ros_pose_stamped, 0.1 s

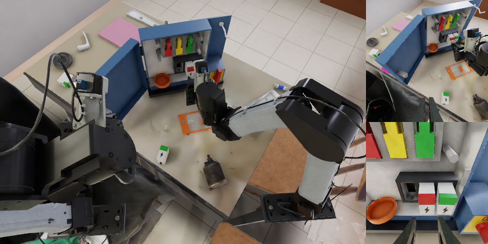R 413 -26 106, 96 18 -23, 19 -98 0, 30. L 161 175 302, 81 -15 -57, -17 -99 2, 7. Camera -60 53 693, 46 -5 -88, -6 -100 2
right_pose: {position: {x: 0.4126, y: -0.0258, z: 0.1060}, orientation: {x: -0.780, y: -0.074, z: -0.619, w: 0.060}}
right_gripper: {position: 0.0300}
left_pose: {position: {x: 0.1606, y: 0.1754, z: 0.3023}, orientation: {x: 0.882, y: -0.072, z: 0.463, w: 0.046}}
left_gripper: {position: 0.0069}

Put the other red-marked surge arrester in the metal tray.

right_pose: {position: {x: 0.4279, y: -0.0202, z: 0.1045}, orientation: {x: -0.782, y: -0.072, z: -0.617, w: 0.055}}
right_gripper: {position: 0.0293}
left_pose: {position: {x: 0.1604, y: 0.1753, z: 0.3020}, orientation: {x: 0.883, y: -0.071, z: 0.462, w: 0.047}}
left_gripper: {position: 0.0067}
